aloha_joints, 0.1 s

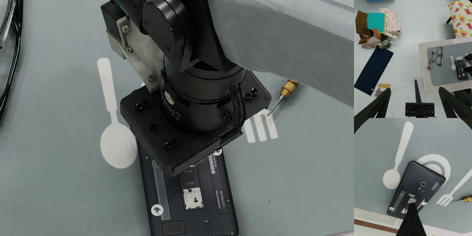R joints 34 111 75 -53 1 1, 293 -64 34, 3 0 -100, 55 -84 1, 2. L joints 14 77 98 -83 6 10, 278 311 308, 47 1 -88, 3 -100 1, 92. Camera 6 1 682, 43 -8 -90, -4 -100 7
[0.243, 1.347, 1.703, -1.446, 0.105, 0.182, 1.00, 0.600, 1.930, 1.305, -0.920, 0.010, 0.014, 0.02]

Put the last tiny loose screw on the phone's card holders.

[0.243, 1.347, 1.703, -1.446, 0.105, 0.182, 1.00, 0.601, 1.978, 1.307, -0.922, 0.020, 0.016, 0.00]
